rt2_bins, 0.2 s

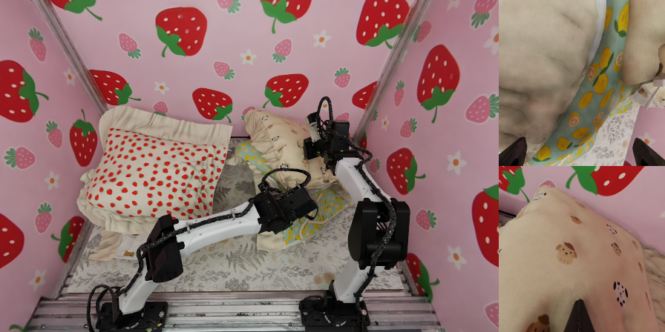R 512 -263 234, 81 29 -52, 36 -93 3, 0. L 270 -179 168, 58 -28 -76, 37 -74 56, 95. Camera -123 -48 876, 63 0 -78, -1 -100 0

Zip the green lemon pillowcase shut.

0 128 128 128 128 128 128 255 132 126 121 125 128 129 0
